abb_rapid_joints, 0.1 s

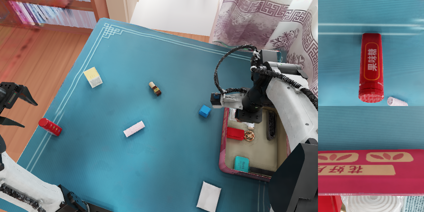R joints 10 126 104 -66 0 -85, 426 -155 60, 3 0 -100, 100 9 3, 36. L joints 55 113 97 -92 13 -34, 203 455 132, 1 -37 -93, 100 2 1, 67. Camera 94 18 699, 40 13 -91, 30 -95 0
T_ROB_R: MoveAbsJ [9.8,126.3,103.9,-66.0,0.1,-85.0], vmax, fine, tool0;
T_ROB_R: g_MoveTo 35.8;
T_ROB_L: MoveAbsJ [55.1,112.8,96.6,-91.8,13.0,-33.9], vmax, fine, tool0;
T_ROB_L: g_MoveTo 67.4;

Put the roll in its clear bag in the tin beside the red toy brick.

T_ROB_R: MoveAbsJ [10.1,128.1,103.0,-64.3,0.1,-85.0], vmax, fine, tool0;
T_ROB_R: g_MoveTo 24.7;
T_ROB_L: g_MoveTo 68.1;
